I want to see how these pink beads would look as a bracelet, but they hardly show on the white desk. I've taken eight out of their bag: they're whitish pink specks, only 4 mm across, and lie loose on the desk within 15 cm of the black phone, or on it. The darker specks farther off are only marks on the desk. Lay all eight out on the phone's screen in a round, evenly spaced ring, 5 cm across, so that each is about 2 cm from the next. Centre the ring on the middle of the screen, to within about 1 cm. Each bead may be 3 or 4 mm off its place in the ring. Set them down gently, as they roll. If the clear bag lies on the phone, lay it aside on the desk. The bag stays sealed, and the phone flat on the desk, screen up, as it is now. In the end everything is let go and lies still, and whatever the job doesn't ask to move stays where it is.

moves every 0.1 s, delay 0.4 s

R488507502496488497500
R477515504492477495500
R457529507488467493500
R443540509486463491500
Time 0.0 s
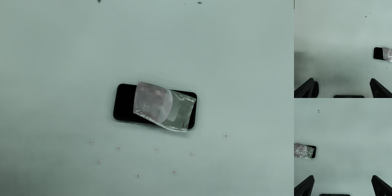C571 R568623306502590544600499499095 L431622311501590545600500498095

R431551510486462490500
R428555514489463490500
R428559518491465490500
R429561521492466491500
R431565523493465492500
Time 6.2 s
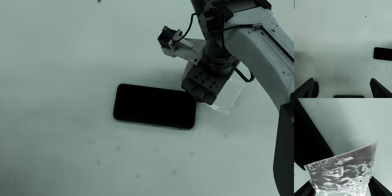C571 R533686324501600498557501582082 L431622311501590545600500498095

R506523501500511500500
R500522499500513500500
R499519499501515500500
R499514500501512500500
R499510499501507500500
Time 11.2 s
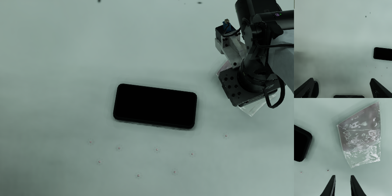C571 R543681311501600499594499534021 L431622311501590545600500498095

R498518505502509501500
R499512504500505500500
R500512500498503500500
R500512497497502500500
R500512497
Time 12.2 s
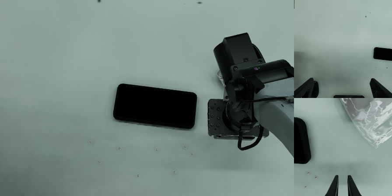C571 R539689299500600499600500496017 L431622311501590545600500498095

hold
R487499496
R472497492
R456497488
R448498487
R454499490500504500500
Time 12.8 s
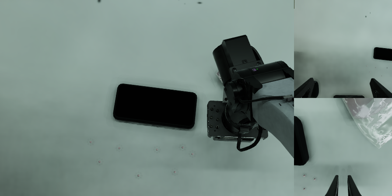C571 R538690299500600498600500495017 L431622311501590545600500498095

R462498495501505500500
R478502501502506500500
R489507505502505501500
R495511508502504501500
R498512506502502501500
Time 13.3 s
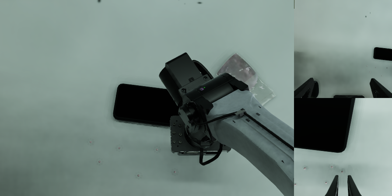C571 R521691292501600496600499501017 L431622311501590545600500498095

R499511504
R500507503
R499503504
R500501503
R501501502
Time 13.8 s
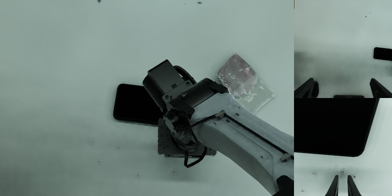C571 R517695292501600497600499497017 L431622311501590545600500498095

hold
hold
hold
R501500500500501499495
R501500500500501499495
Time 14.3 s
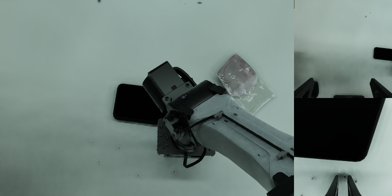C571 R517696292500600498600500497017 L431622311501590545600500498095

R501500500500500499495
R501500501500500499495
R501499501500500499495
R501499501501500500495
hold
hold
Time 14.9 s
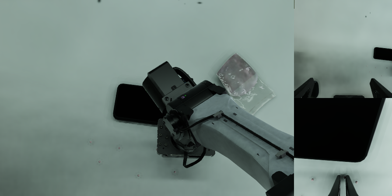C571 R517696292500600498600500496009 L431622311501590545600500498095

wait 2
R500485501500500500507
R499471501
R495467513
R491466526
R486475541
R486485548
R488496544497499498500
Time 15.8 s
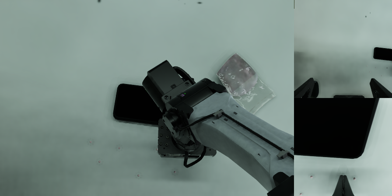C571 R517694292501600497600498496003 L431622311501590545600500498095

R491498537498498498500
R495502523498497499500
R497506515498497499500
R499510509
R499511508
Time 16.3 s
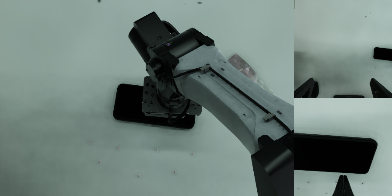C571 R510687311499600500600501494003 L431622311501590545600500498095

R498508509
R497506511
R496503511
R496502511
R496500509
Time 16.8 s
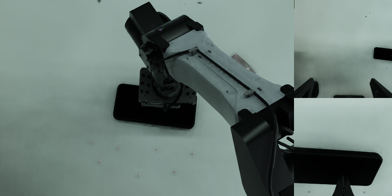C571 R509690314501600497600499495003 L431622311501590545600500498095

R497499508
R497499507
R497498507
R498498507
R498499505
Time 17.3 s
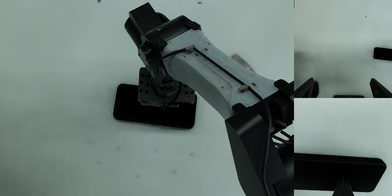C571 R508693316501600497600499495003 L431622311501590545600500498095

R499500503
R500500501
hold
hold
hold
